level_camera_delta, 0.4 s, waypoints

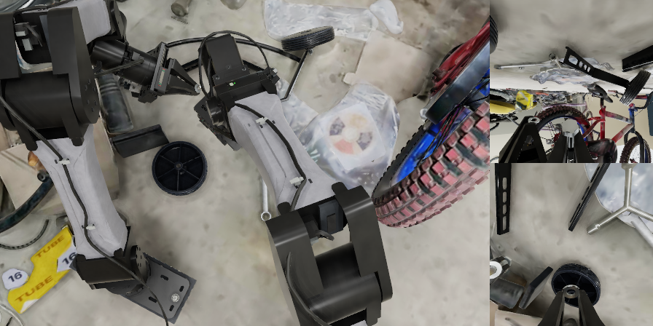R -45 723 267, -20 95 21, 70 30 -65, 16. L -100 729 340, 82 55 -15, 17 1 99, 7. Camera 851, 0 97 26, 100 0 0

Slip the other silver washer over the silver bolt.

R486463539523459511494 L500501499499499500493
